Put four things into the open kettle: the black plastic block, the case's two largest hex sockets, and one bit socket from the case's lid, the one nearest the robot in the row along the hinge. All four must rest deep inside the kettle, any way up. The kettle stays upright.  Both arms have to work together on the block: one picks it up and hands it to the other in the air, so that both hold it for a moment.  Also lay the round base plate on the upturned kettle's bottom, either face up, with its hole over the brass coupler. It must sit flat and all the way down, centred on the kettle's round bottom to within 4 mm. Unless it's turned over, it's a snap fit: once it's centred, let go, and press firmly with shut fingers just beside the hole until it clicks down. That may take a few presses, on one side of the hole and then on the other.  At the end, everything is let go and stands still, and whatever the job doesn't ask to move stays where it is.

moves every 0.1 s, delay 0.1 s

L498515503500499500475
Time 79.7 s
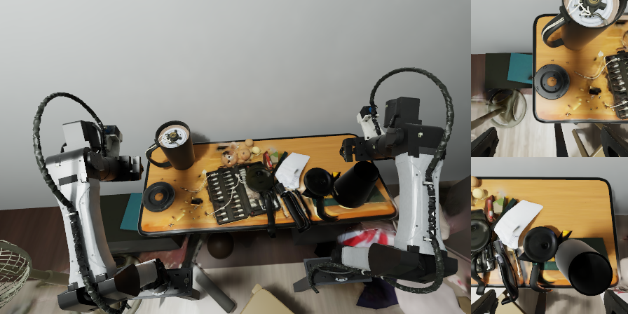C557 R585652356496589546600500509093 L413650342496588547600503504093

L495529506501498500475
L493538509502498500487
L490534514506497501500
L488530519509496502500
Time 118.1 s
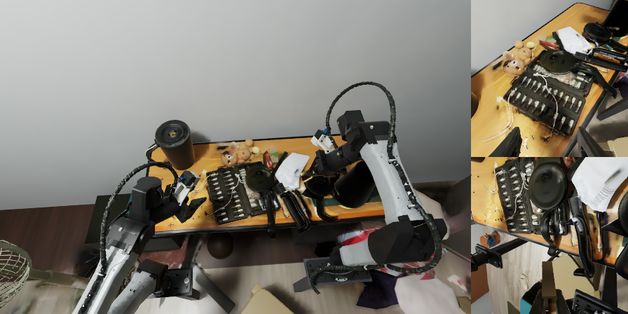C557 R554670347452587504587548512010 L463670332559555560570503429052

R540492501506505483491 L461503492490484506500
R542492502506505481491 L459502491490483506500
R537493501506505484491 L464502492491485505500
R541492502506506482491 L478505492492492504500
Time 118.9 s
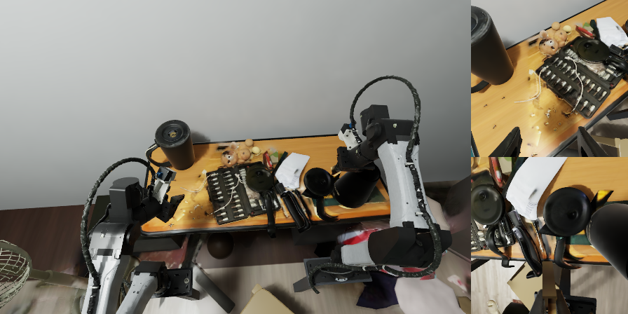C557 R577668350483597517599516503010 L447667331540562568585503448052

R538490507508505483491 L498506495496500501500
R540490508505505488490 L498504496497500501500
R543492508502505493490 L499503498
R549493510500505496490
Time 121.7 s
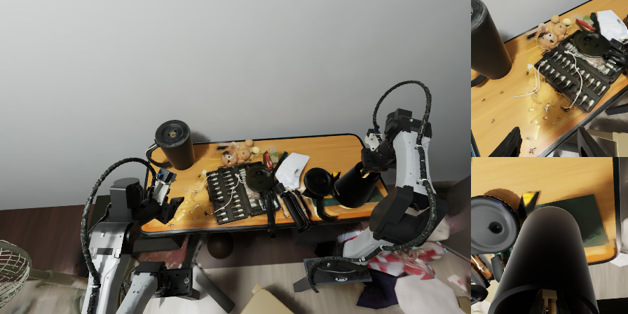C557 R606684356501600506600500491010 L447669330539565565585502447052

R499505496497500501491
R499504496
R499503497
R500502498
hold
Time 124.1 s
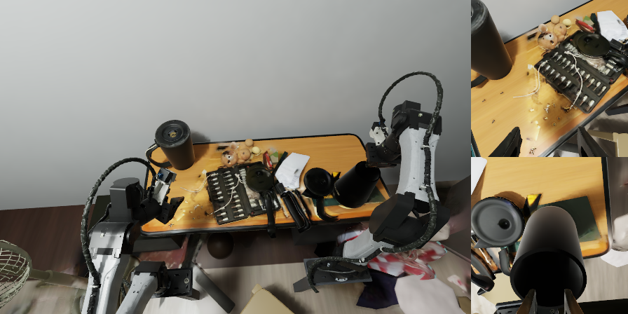C557 R605674355502599510600499491026 L447669330539565565585502447052

R461487497504495500500
R457491495504496500500
R455498493502496501500
R471500495
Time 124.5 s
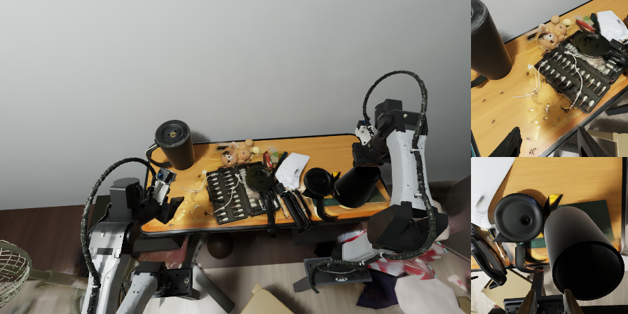C557 R592672355501599512600499500026 L447669330539565565585502447052

R473503497502500500500
R470506497502500500500
R461509496503499500500
R472504500504500500500
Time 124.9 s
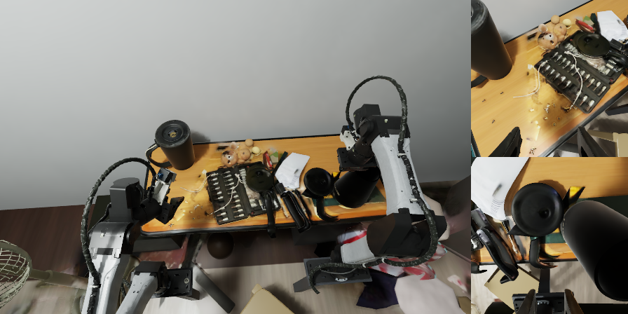C557 R581675352500600509600500504026 L447669330539565565585502447052

R474505502505501500500
R471507503505501500500
R462511501505500500500
R472506503505500500500
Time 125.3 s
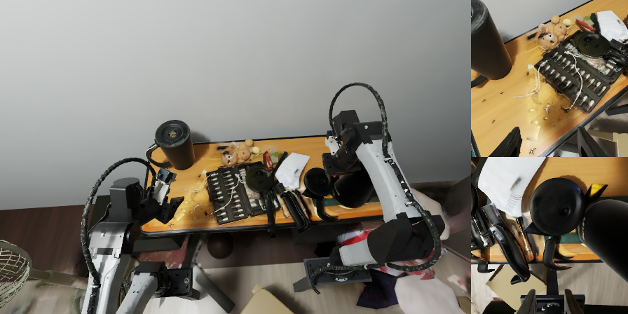C557 R571678350499600509600500508026 L447669330539565565585502447052

R473506504506502501500
R471507504506502500500
R462511501505500500500
R471506503505500501500
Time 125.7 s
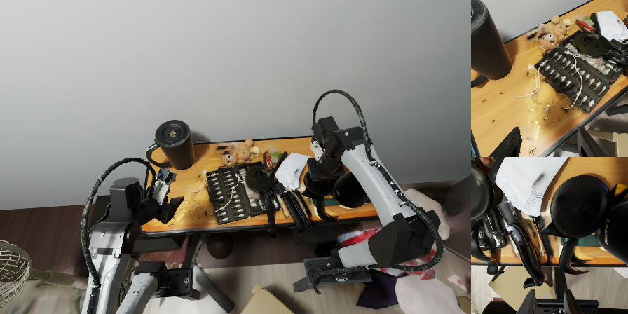C557 R560683349499600509599500511026 L447669330539565565585502447052

R473507505505501501500
R470510505504501501500
R461515503503499500500
R470512504
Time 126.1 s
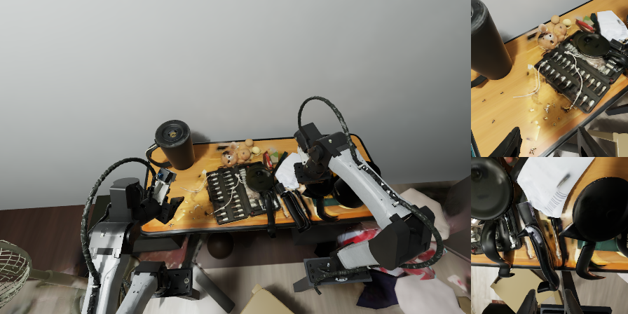C557 R549686347498599511599500515026 L447669330539565565585502447052

R471513505503501500500
R469513504504501501500
R460517502503500500500
R470513503
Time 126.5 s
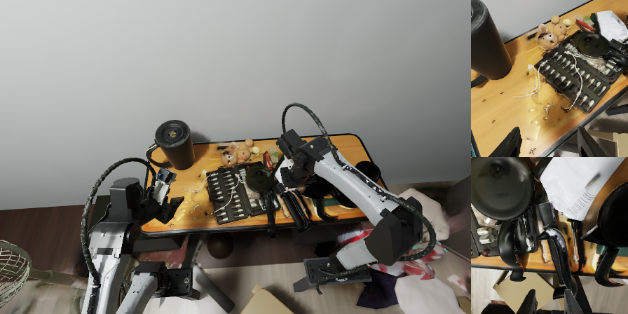C557 R539690346498599511598500518026 L447669330539565565585502447052

R470513505503501501500
R467512505504501501500
R459515503504499501500
R467511504503499501500
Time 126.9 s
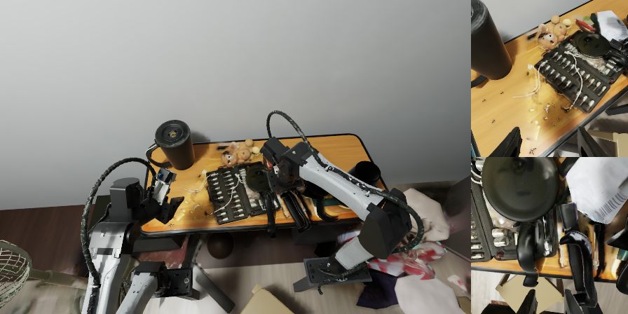C557 R531695345499599511598499520026 L447669330539565565585502447052

R467509507504500502500
R464508508505500503500
R459509507505499503500
R460516505504498503500
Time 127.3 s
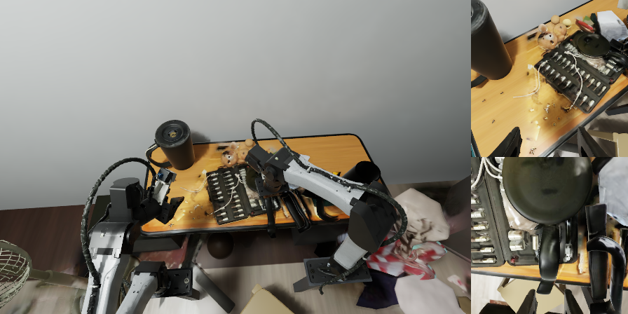C557 R521700343499599510597498523026 L447669330539565565585502447052

R467518507504499502500
R475515508504500502500
R482515509503501502500
R487514508503501502500
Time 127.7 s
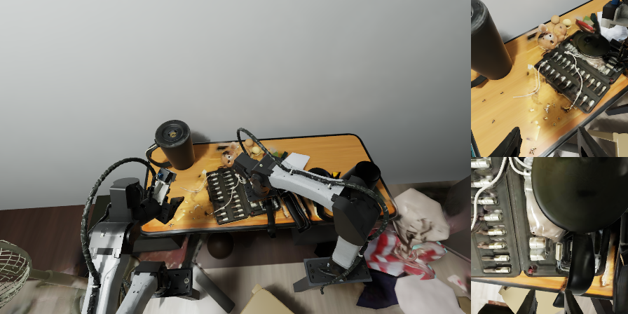C557 R513707343499599510597498526026 L447669330539565565585502447052

R490515507502501502500
R493516505
R494515504
R494513503
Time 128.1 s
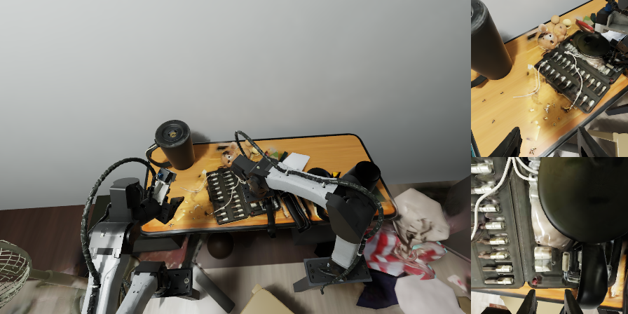C557 R512711344498599511597499525026 L447669330539565565585502447052

R494512503
R494512503500501500500
R494513502
R494510502
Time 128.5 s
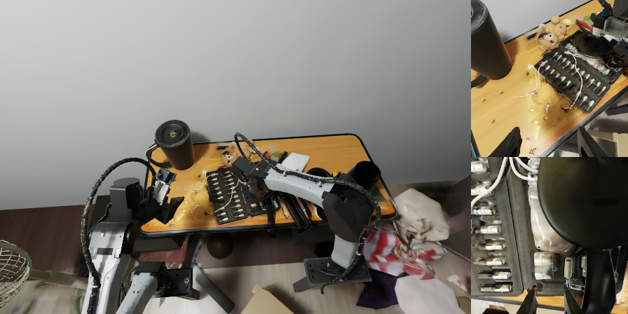C557 R511714344499599510597499525026 L447669330539565565585502447052

R495507502
R495504501
R496504501
R496504500
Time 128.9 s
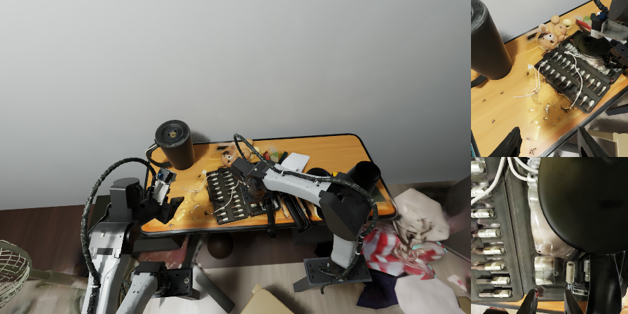C557 R511715344498599511597499524026 L447669330539565565585502447052

R496504500
R497504500
R498502500
hold
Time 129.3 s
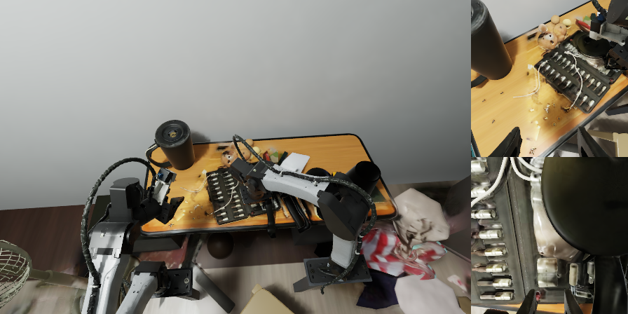C557 R510716344498599511597499524026 L447669330539565565585502447052

hold
hold
R500505498500499500500
R500511496500498500500
R501515496
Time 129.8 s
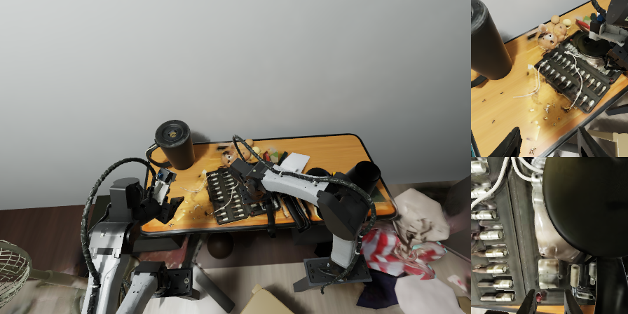C557 R510717344498599511597499524026 L447669330539565565585502447052

R500515498
R498512501
R497507502
R498507502
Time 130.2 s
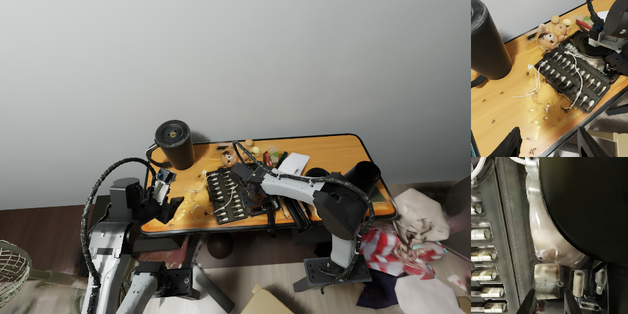C557 R510721343498599510597499525026 L447669330539565565585502447052

R499508502
R499509501
R499509501
R499507502
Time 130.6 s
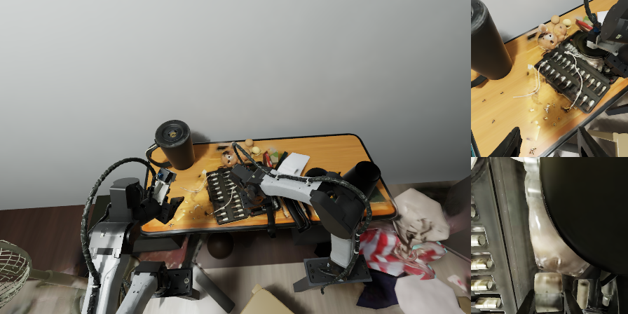C557 R510724343498599510597499525026 L447669330539565565585502447052

R498504502
R499502501
hold
hold
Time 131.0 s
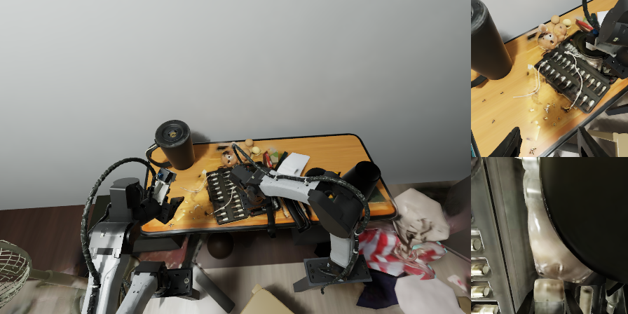C557 R510725343498599511597499525026 L447669330539565565585502447052

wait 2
R500501501500499500474
R500501501500499500474
R501501500500499500480
R501501500500499500480
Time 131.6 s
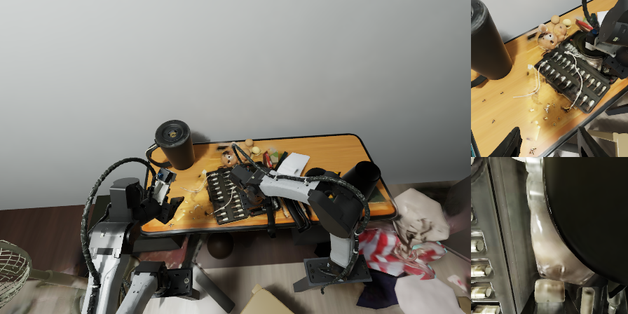C557 R510725343497599511597500526021 L447669330539565565585502447052

R501501500500500500480
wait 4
R501477500
R501454500502500500490
R502437502503500501490
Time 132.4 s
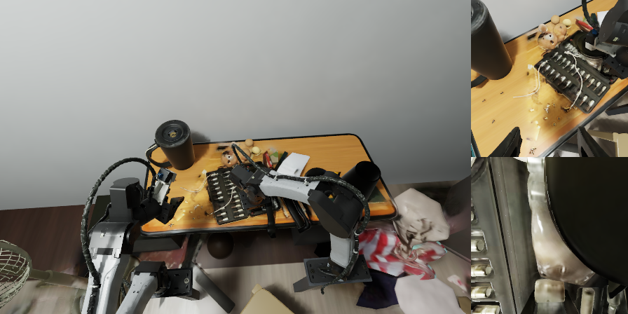C557 R510725343498599510597499526021 L447669330539565565585502447052

R503423504505500503490
R512427505505501503490
R524439503504503501490
R537454503502504499490
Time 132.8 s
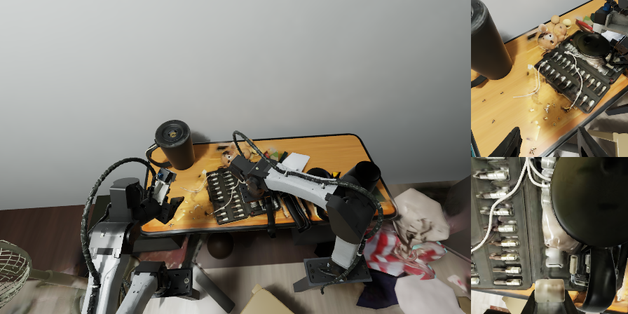C557 R510708344495599513596501526021 L447669330539565565585502447052

R544461505501505499490
R545463506502504500490
R546466504502504500490
R546469501501503500490
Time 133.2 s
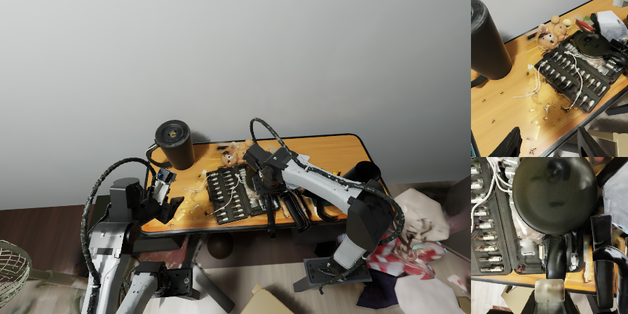C557 R522699347497599514598500520021 L447669330539565565585502447052

R546471501501503500490
R534476499
R532476498500501500490
R534476498500501501490
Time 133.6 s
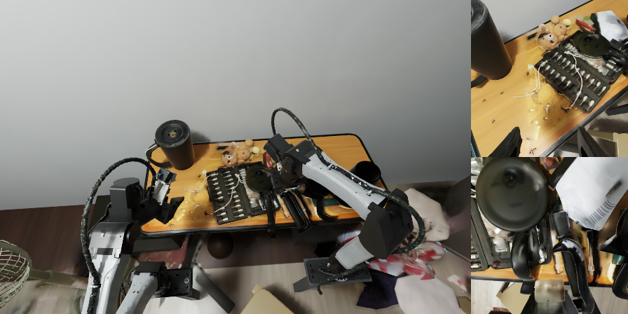C557 R536693349499599514599499515021 L447669330539565565585502447052

R540473499501502501490
R532474499
R531474497501501502490
R532475498501500502490
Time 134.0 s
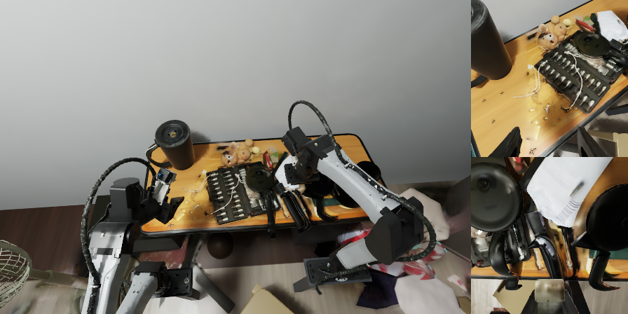C557 R547689350500599514599498511020 L447669330539565565585502447052

R539471501501502502490
R530472501503501502490
R527469500503500502490
R529469500504500502490
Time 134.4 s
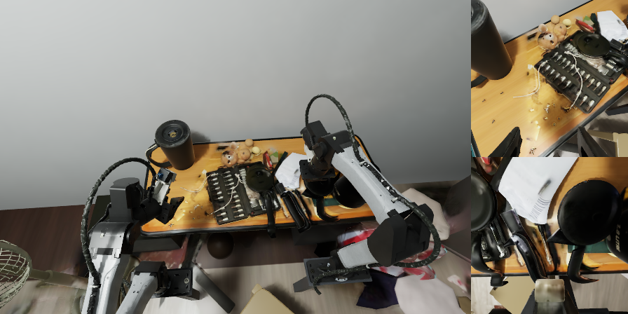C557 R558686351502599512600498507020 L447669330539565565585502447052

R536466502504501502490
R529469501504501502490
R528469500504500502490
R529469499503500502490
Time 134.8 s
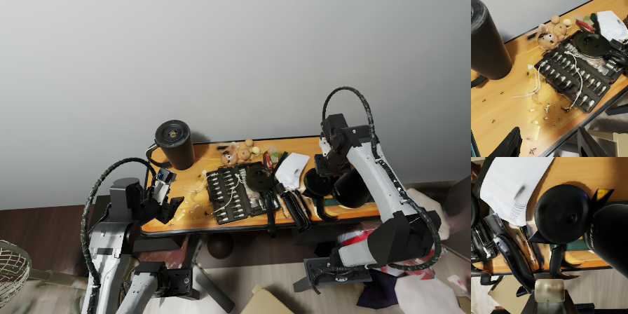C557 R569682353502599512600498503020 L447669330539565565585502447052

R536468500503501502490
R527473500503500501490
R526478500502500501490
R528481500501500502490
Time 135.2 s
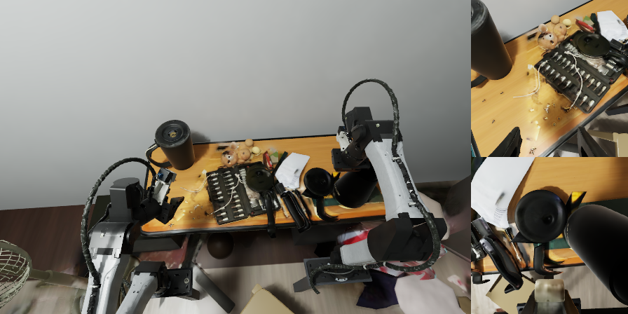C557 R581675353502599513600498500020 L447669330539565565585502447052

R537479502501502502490
R528480502
R526484502502500501490
R528487501501500502490
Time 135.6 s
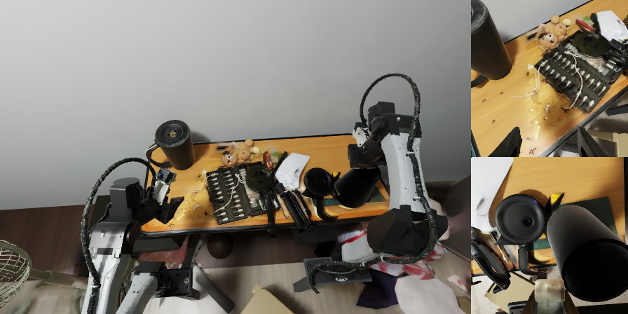C557 R592673355503599513600498495020 L447669330539565565585502447052

R534487502501502502490
R530489503502503501490
R519492502502501501490
R510495502
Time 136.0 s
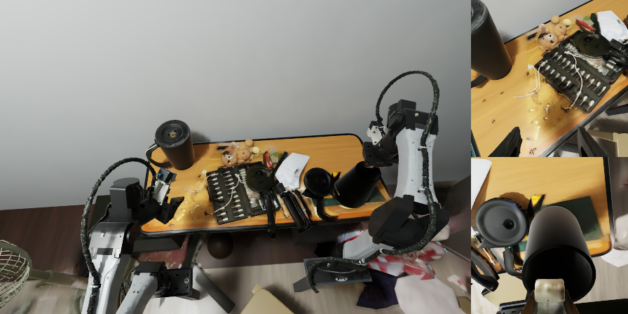C557 R604673355503599510599498490020 L447669330539565565585502447052

R508498502501500502490
R505505502500500502490
R503511502499500502490
R500511502
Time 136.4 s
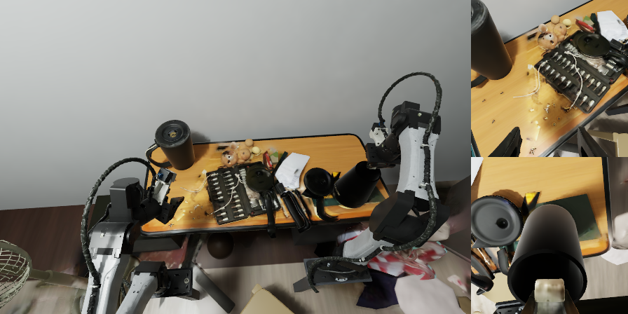C557 R606676355502600508600499490020 L447669330539565565585502447052

R499510501500500501490
R500507502
R500505502501500500490
R500503502
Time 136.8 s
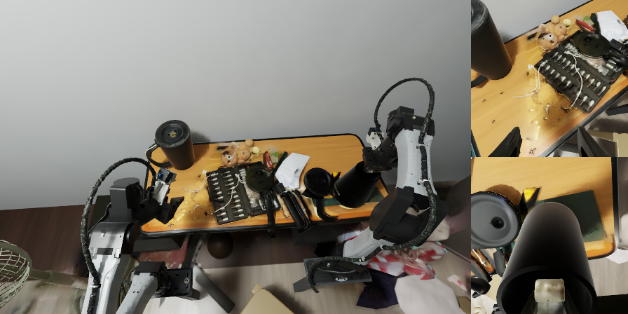C557 R606682355501600505600500491020 L447669330539565565585502447052

R500502502501500500490
R500503501
R500503500500501500490
R500502500
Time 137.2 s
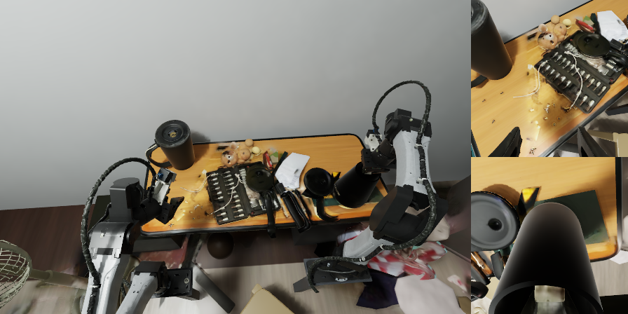C557 R606685355500600504600500491020 L447669330539565565585502447052

hold
R500496500
R500495500
R499495500
